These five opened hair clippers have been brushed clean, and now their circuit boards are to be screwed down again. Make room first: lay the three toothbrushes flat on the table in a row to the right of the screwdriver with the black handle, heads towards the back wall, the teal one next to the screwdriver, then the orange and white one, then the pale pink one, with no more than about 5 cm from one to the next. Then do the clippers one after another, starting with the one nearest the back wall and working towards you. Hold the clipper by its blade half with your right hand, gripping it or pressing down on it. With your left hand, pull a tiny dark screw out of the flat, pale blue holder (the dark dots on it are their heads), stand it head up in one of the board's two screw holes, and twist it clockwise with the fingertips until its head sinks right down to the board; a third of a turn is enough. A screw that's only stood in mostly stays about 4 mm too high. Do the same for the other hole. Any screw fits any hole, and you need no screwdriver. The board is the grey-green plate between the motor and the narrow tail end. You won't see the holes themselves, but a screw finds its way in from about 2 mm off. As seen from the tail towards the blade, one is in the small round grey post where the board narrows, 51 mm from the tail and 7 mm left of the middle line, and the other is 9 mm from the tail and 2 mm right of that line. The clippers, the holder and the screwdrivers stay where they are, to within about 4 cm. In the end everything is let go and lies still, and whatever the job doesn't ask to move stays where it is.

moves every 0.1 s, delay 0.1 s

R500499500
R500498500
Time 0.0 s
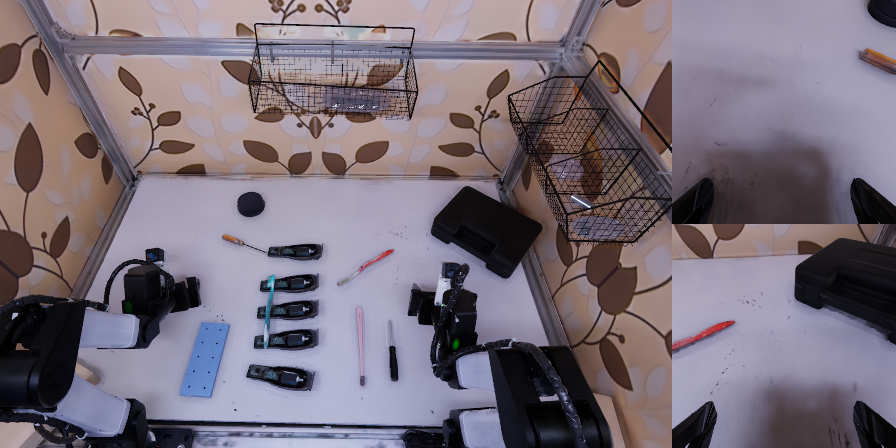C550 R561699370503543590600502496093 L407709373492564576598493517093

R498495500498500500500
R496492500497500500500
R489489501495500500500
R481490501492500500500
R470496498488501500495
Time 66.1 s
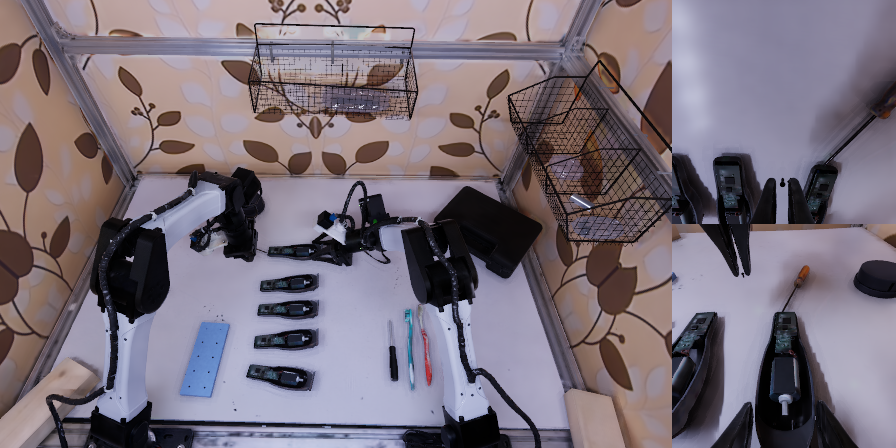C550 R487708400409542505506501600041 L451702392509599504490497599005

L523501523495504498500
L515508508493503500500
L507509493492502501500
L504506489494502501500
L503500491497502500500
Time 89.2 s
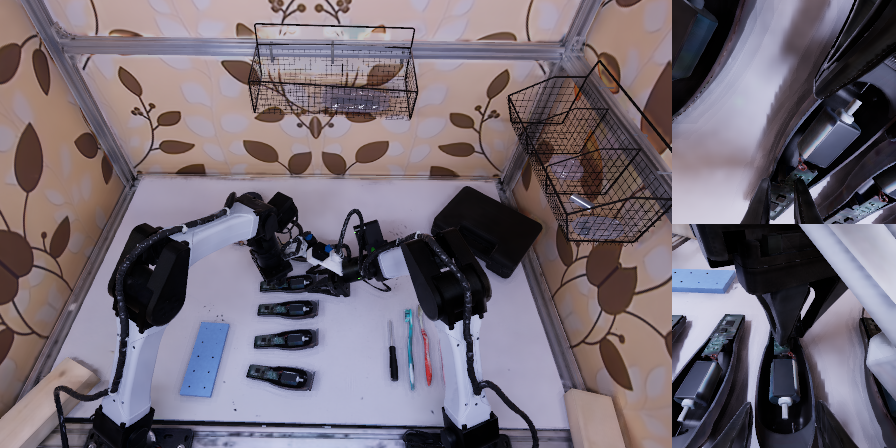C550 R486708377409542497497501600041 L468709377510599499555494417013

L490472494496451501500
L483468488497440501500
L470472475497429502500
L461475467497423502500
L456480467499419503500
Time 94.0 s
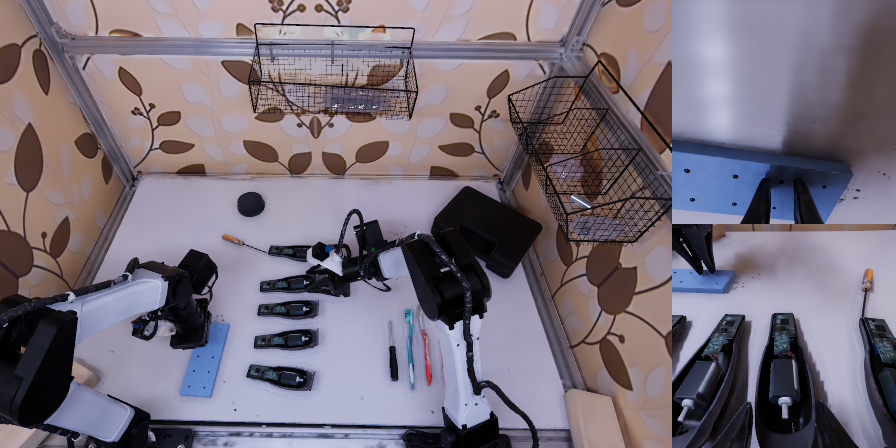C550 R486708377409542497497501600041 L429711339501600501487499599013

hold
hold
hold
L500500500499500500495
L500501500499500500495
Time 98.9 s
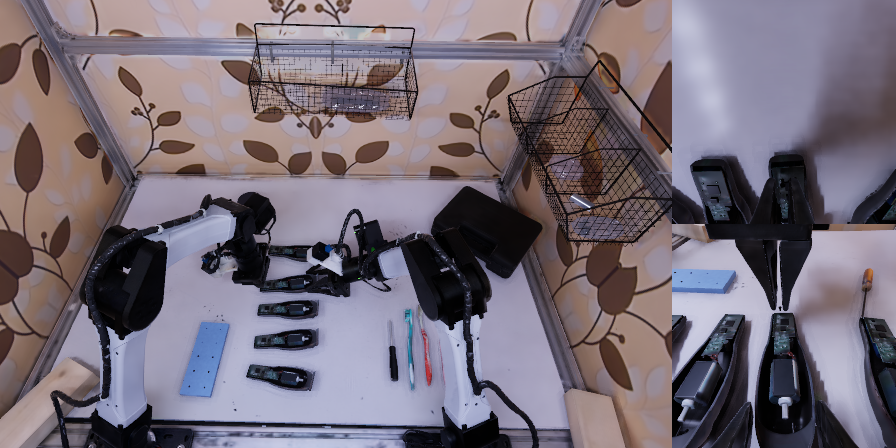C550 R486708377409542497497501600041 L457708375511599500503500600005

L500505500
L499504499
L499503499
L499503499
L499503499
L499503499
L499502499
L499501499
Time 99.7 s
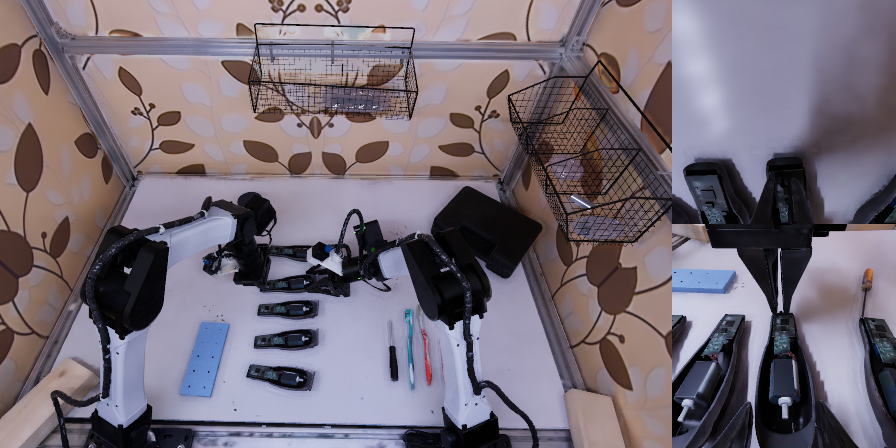C550 R486708377409542497497501600041 L458709375512599500503499600005

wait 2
L499502499502524501500
L499502499505548501500
L500503499507568501500
L500503499509578501500
L500503499509583501500
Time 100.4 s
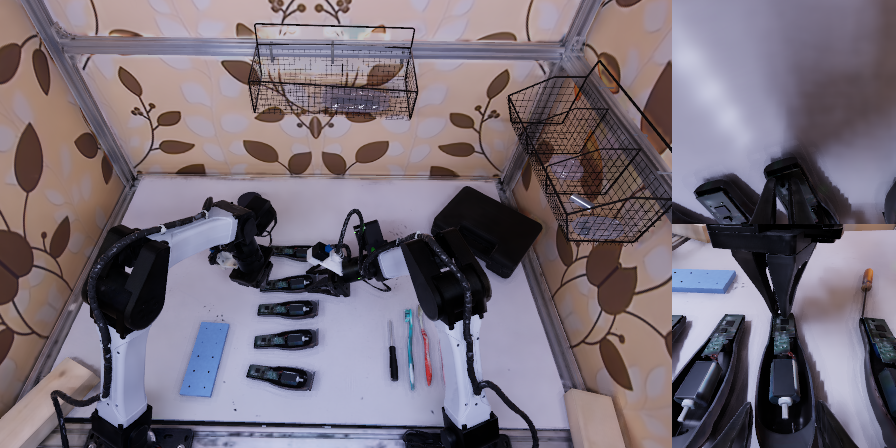C550 R486708377409542497497501600041 L458710375512599500542495591005

L500502500510586501500
L500501500510587501500
L500501500510588501500
L500501500510589501500
L500501500510589501500
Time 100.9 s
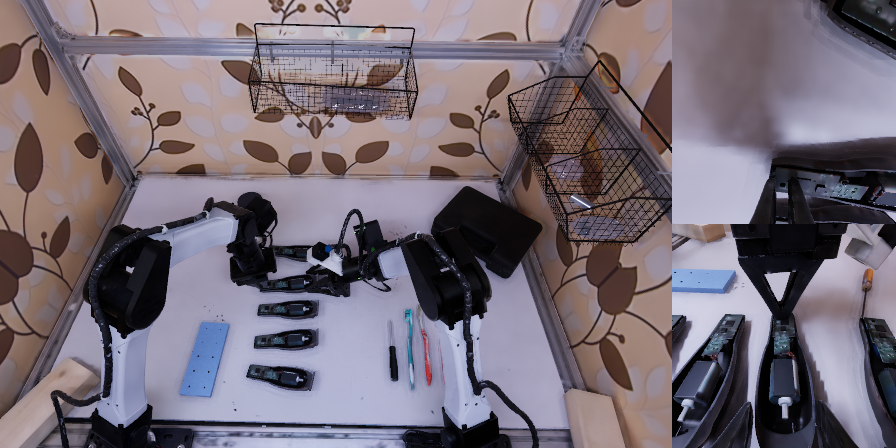C550 R486708377409542497497501600041 L459710375512599500598488513005

L500501499510589501500
L500500499510589501500
L500500499508566501500
L500501499505544501500
L500501499503525501500
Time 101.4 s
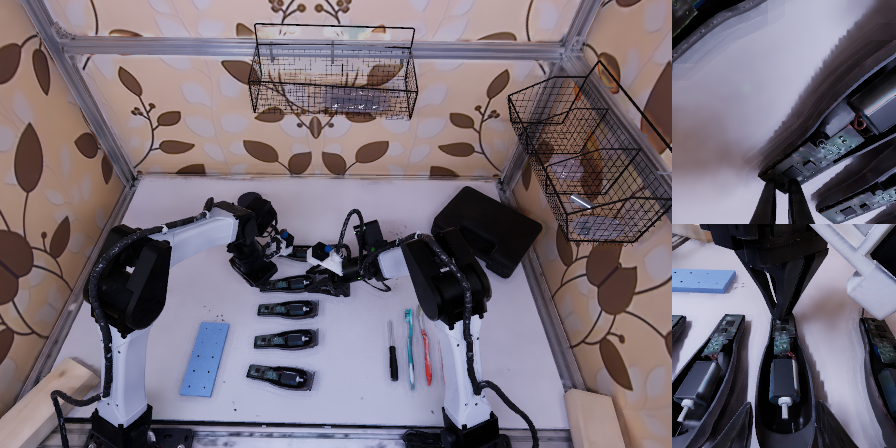C550 R486708377409542497497501600041 L459710375512599500570492430006

L500501499502515501500
L499501499501510501500
R500500500500500500519 L500500499500506500514
R501500500500500500519 L500499499500502500508
R500499499500499501513 L499497500499495500500
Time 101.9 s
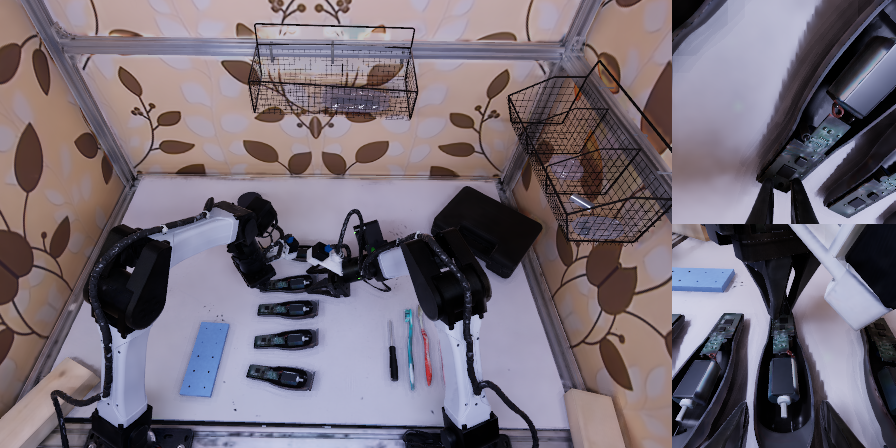C550 R486708377410543498498501600053 L459710374511599499558493419012

R499498498 L498495503500488500500
R499498499 L497486502498475500500
R499498499 L496476502497464501500
R499498499 L490471490496448502500
R499498499 L485467482497436502500
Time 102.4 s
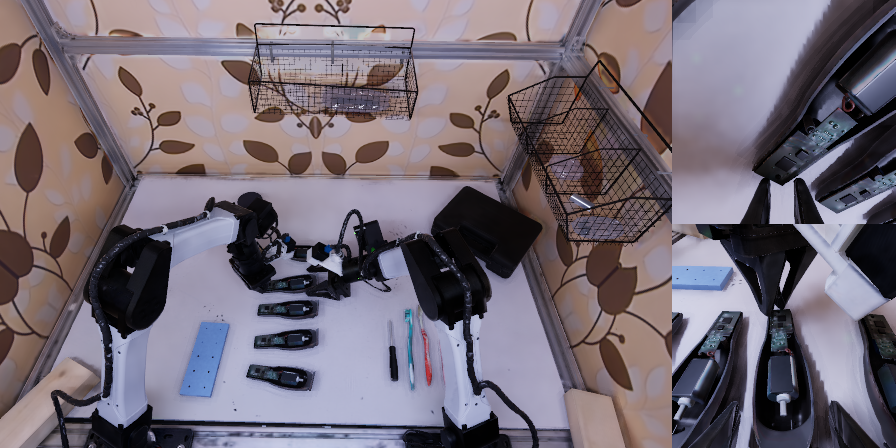C550 R486709377410543498498501600059 L458710372509600496571491431013

R500496499 L479471467498425502500
R501495499 L475476456498420502500
R506486500 L474482453499416503500
R509478500 L476486456501415503500
R514467489 L477488459503414503500
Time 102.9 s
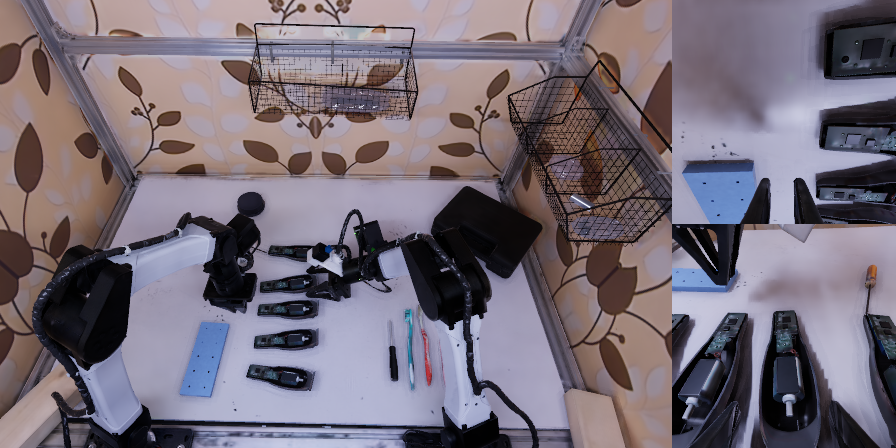C550 R486709376410542496497503600059 L448705353504600493600496506013

R517457478504499501500 L477489460504413503500
R515464460504498502500 L477491462505412504500
R511478448503497501500 L477494463505412504500
R504499458501497501500 L484504476505423504500
R497509475502498501500 L490512488504433503500
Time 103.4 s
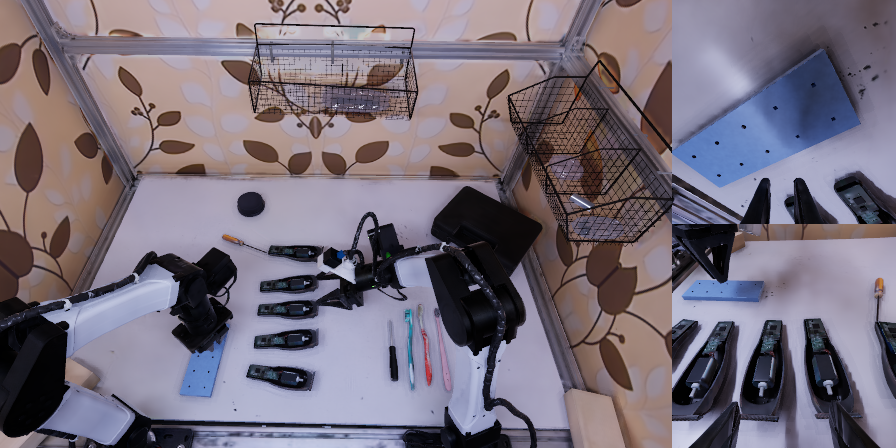C550 R493699364410543495497504600059 L438704332502600495553504585013

R493506493504499502500 L497511502504453502500
R494503501505500502500 L500507509505470500500
R496501503503500501500 L502502511506482500500
R497502502 L501501509505488500500
R497502501 L500500507504491500500
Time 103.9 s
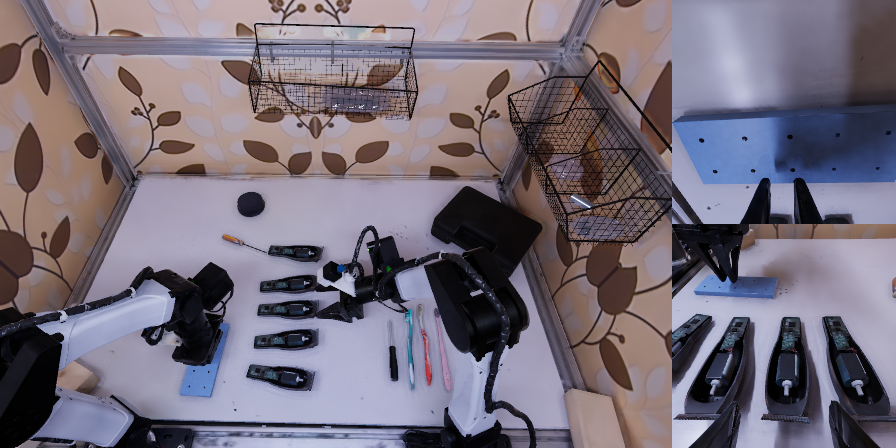C550 R492701359409541495495502600059 L436708329500600496513504599013

R497501501 L500500507504493500500
R497501501 L500499506503494500500
R497500501 L500498506503494500500
R498500501 L500497506503494500500
L500497506503495499500
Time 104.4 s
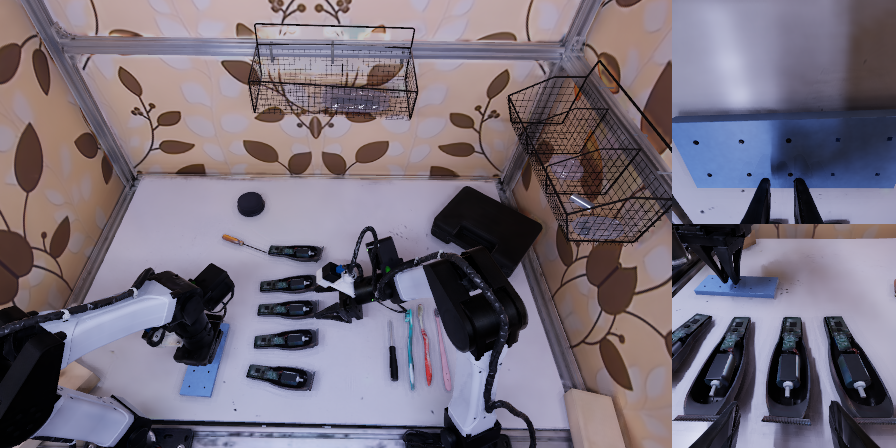C550 R492702359409541494494501600059 L436709329500600496510504599013

R500500502 L500497505503496499500
L501497504503497499500
L501497503
L500497502
hold
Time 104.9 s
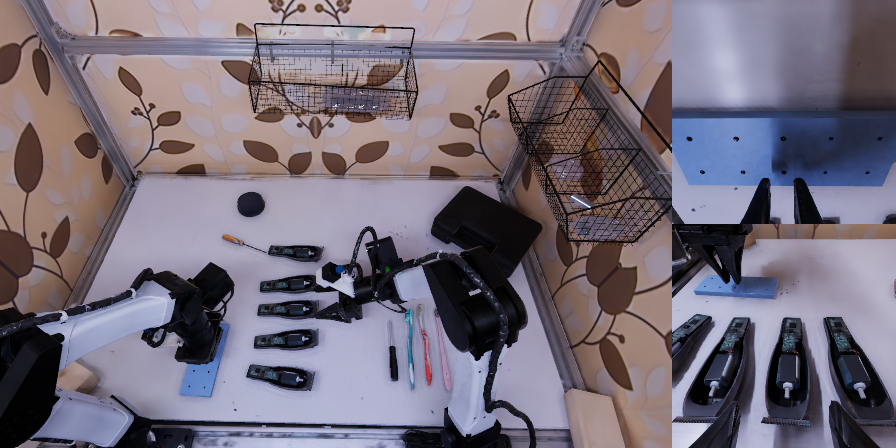C550 R492702359409541494494501600059 L436709331500600499506501600013

hold
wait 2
R499502502 L500503500
R497503501501502500500 L500505500
R494508501 L501507500
R492510501501503500500 L500508499
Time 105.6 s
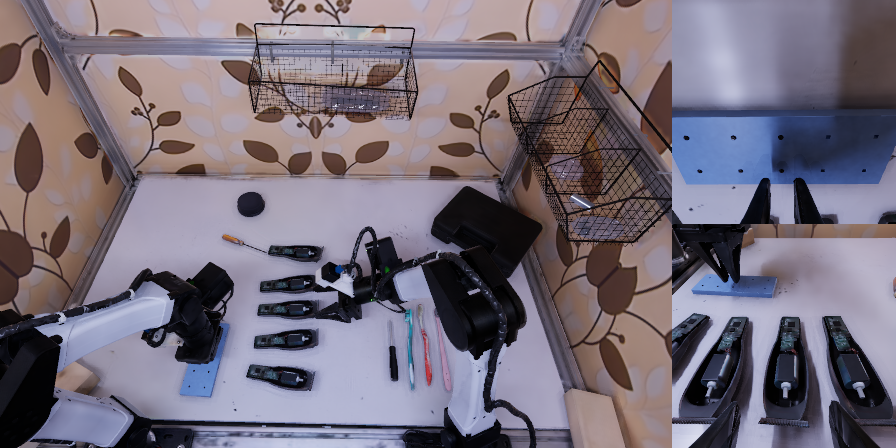C550 R491702360409541495495501600059 L437709331501600500506500600013

R494513499500504499500 L500508499
R495513498499504499500 L500508499
R496510499 L500507499
R495509500 L500507499
R496510499 L499507498
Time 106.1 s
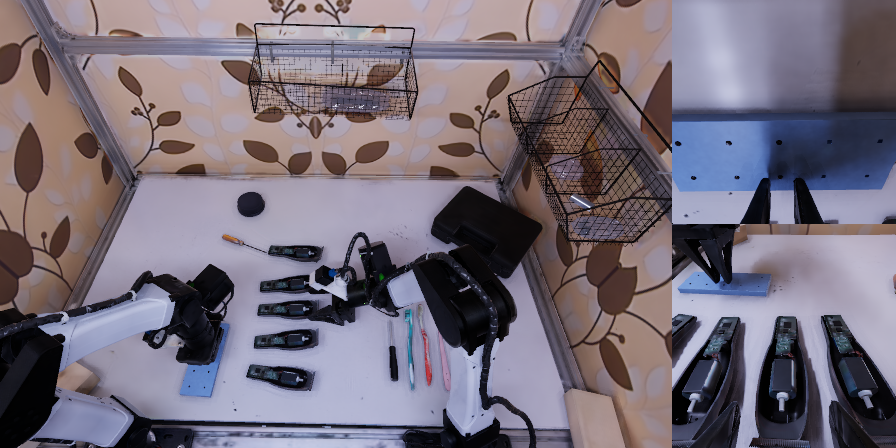C550 R488705360409542498498500600059 L437710331501600501506499600013

R498508498 L499506498
R498507497 L499506498
R499506497 L499505498
R499506497 L499505498
R501506496 L499504498
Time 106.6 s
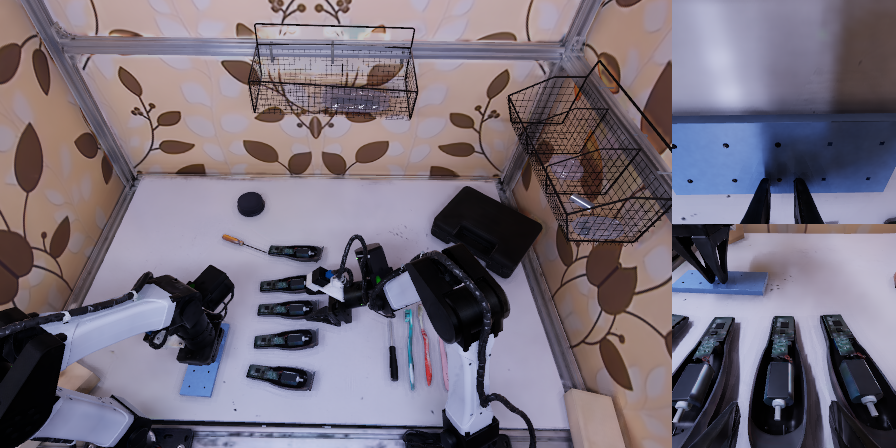C550 R486707361409541499499500600059 L437711331501600501506499600013

R501505496 L499503498
R502504496 L500502499
R502504496
R502504496
R502504496
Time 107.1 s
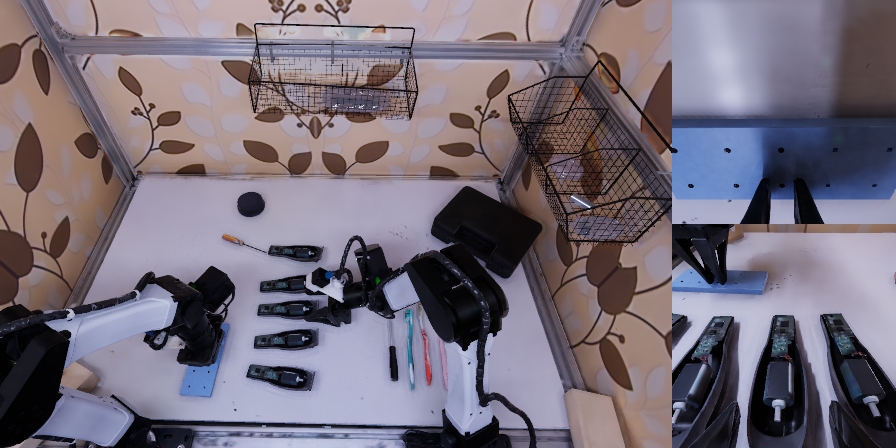C550 R486708360409541499499500600059 L437712331501600500506500600013

R501502498
hold
hold
hold
R500500500500500500495 L500500500499500500495
R500500500500500500495 L500500500499500500495
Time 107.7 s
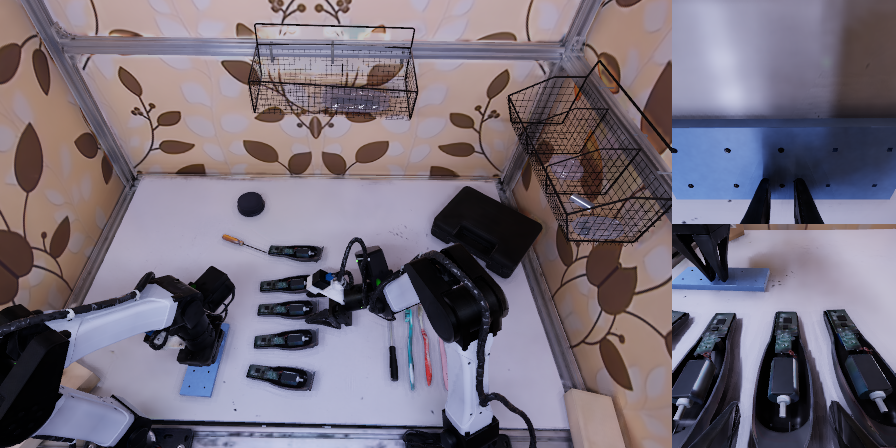C550 R487708360409542499499501600059 L437712331501600500506500600012

R500500500500500500490 L500500499499500500495
R500500500500500500490 L500500499499500500495
R500500500500500500490 L500500499499500500495
R500500500500500500490 L501500499500500500495
R500500500500500500490
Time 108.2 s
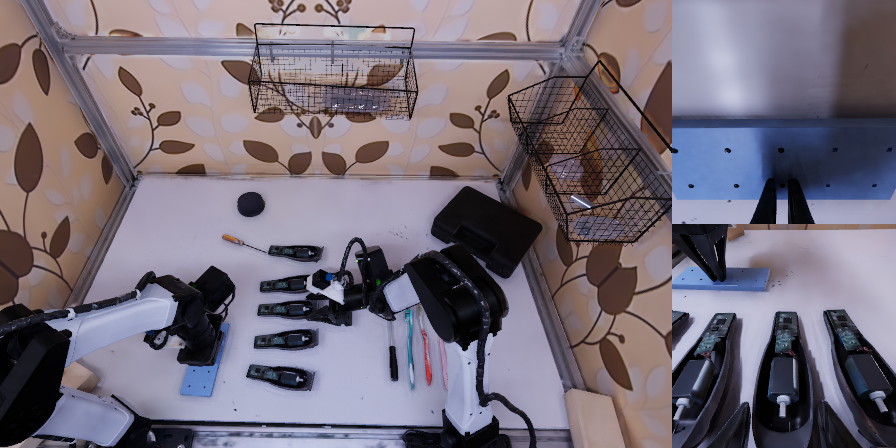C550 R487708360409542499499501600043 L437712331500600500506500600005

R500500500500500500490 L500500499500500500505
R500500500500500500495
R500500500500500500495
R500500500500500500495 L500499499
R500500500500500500505 L500498499
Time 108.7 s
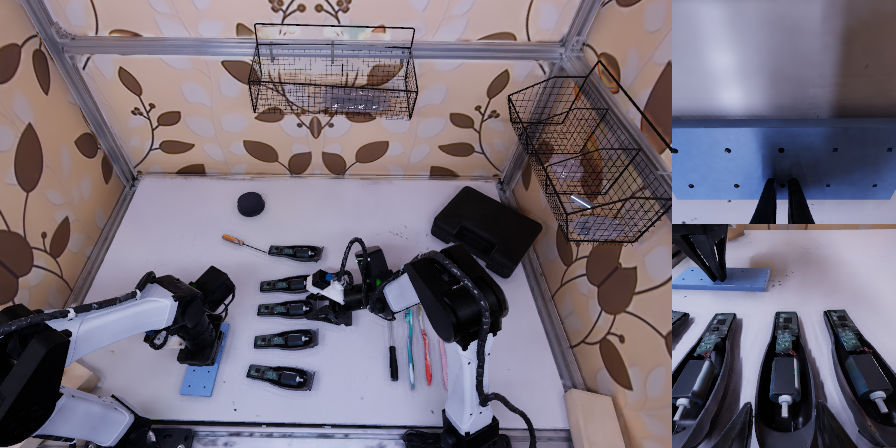C550 R487708360409542499499501600041 L437712331500600500506500600005

L500495499
L500492500
L500481500500501499500
L500469500
L515462512500504497500
L529462524500506495500
L542474534499508494500
L549487536498508494500
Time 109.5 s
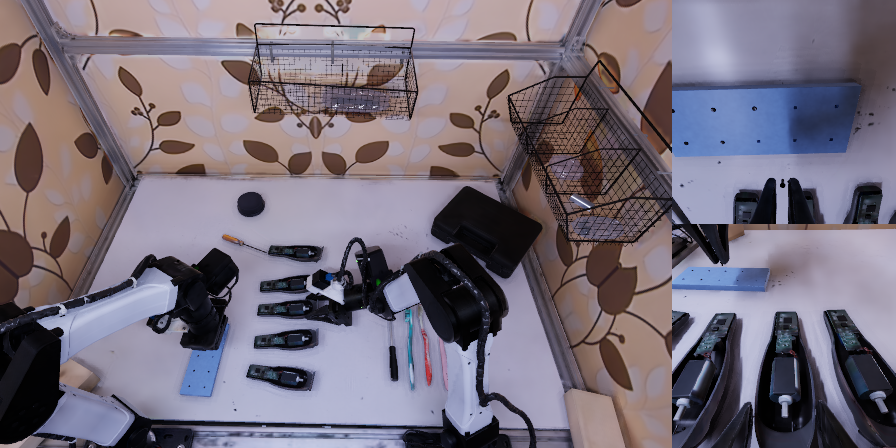C550 R487708360409542499499501600041 L441702338502600502508498600005

L552494537498508494500
L554494539499508493500
L554494541500508492500
L553495539501508492500
L537500524500506494500
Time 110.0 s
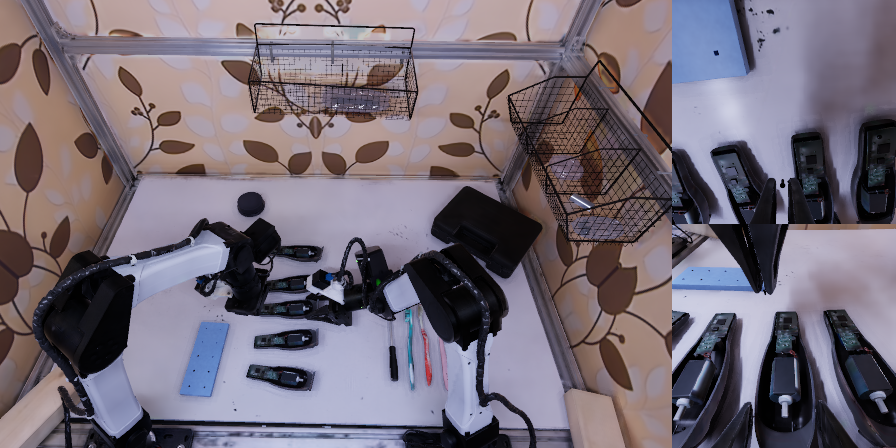C550 R487708360409542499499501600041 L459703354506600500516499599005

L523505510499504496500
L511503500499503497500
L509500501500502497500
L508498501501502496500
L508499500500502497500
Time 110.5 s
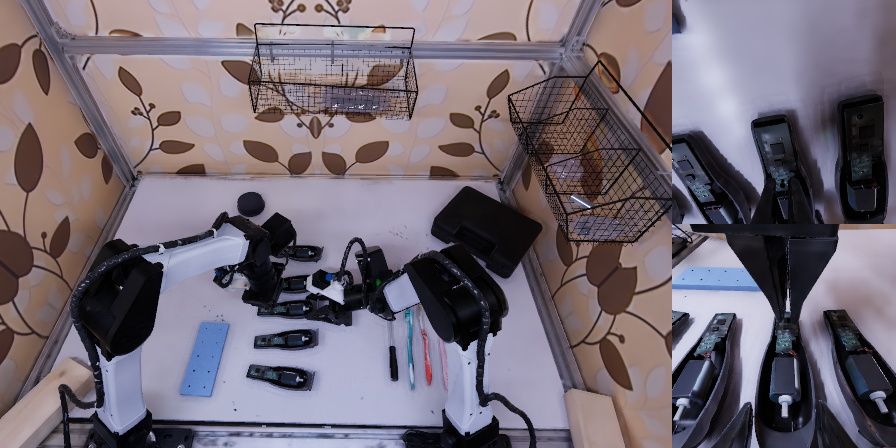C550 R487708360409542499499501600041 L467706360509600500519499598005

L507500499500502497500
L506500498500502497500
L506499498500502497500
L505498498499502498500
L506497498499502498500
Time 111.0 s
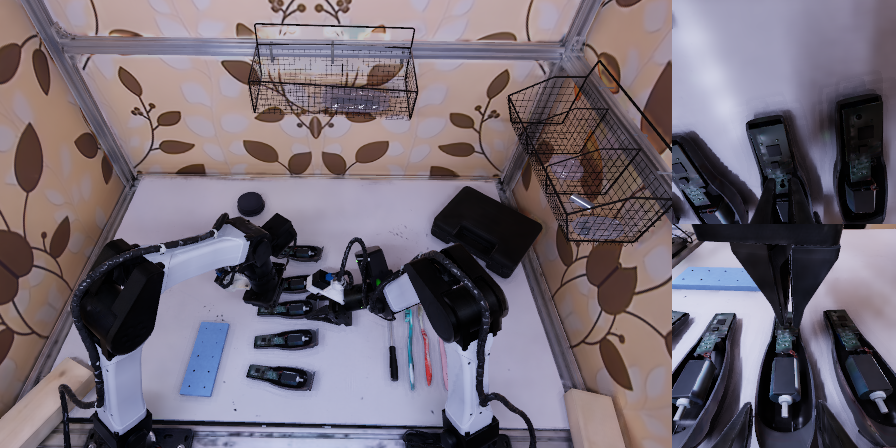C550 R487708360409542499499501600041 L467706361509600500519498598005

L506497498499502498500
L505497499
L504497500
L502497501
L502497501
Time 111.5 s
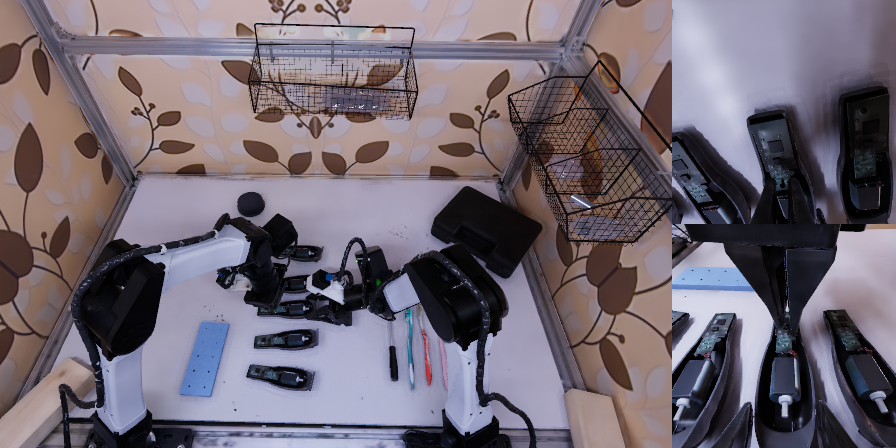C550 R487708360409542499499501600041 L468706360511599499521498598005

L500498501
hold
hold
hold
hold
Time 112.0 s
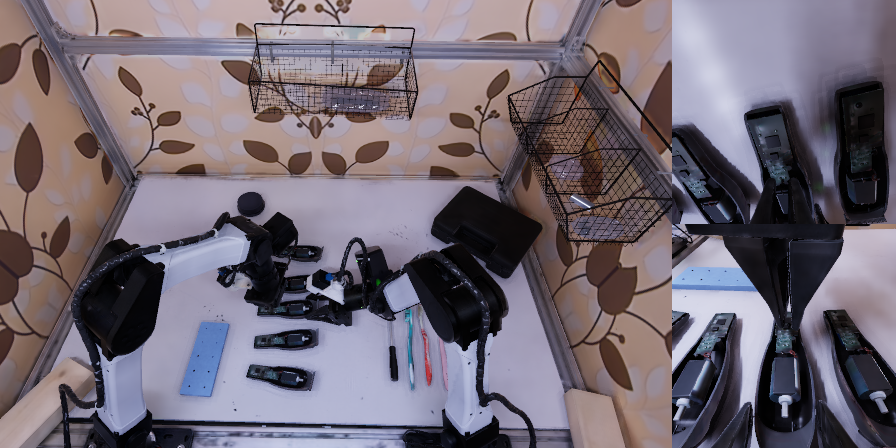C550 R487708360409542499499501600041 L468706360511599499521498598005

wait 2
L501501501
L502502502
L502504503
L502505503
L502505503
L502505503
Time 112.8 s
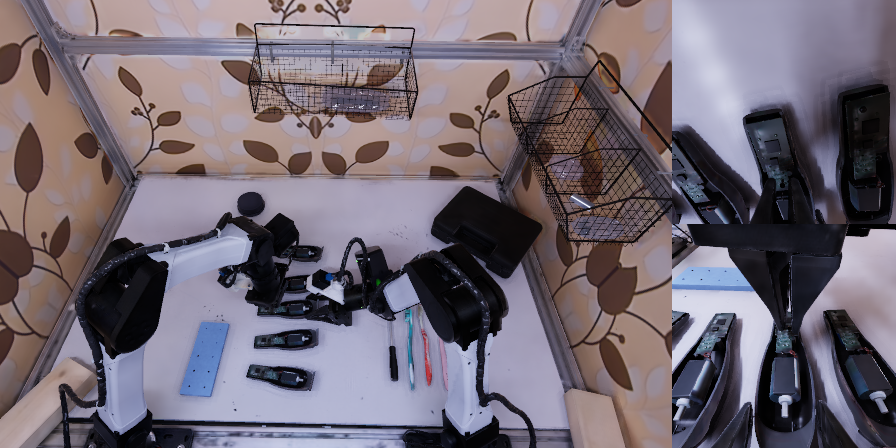C550 R487708360409542499499501600041 L469707361510599498521499598005

L502506503
L502507502
L501506501
L500505500
L500504500
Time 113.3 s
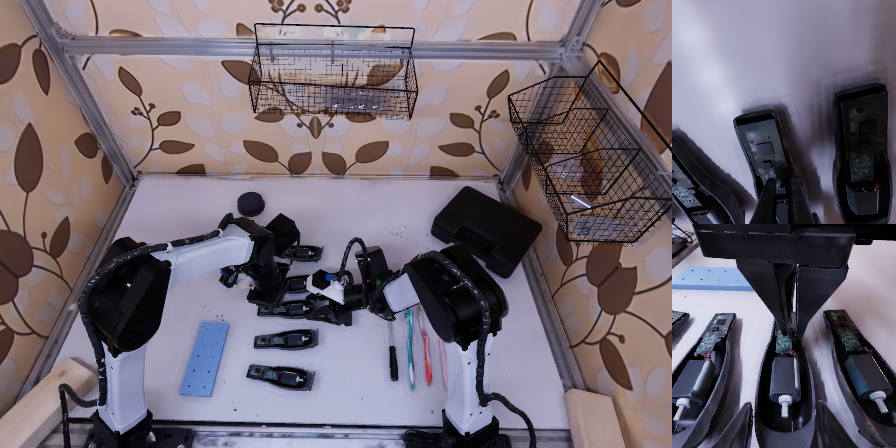C550 R487708360409542499499501600041 L469708361511599499521498598005

L500503499
L500503499
L499503499
L499503499
hold
hold
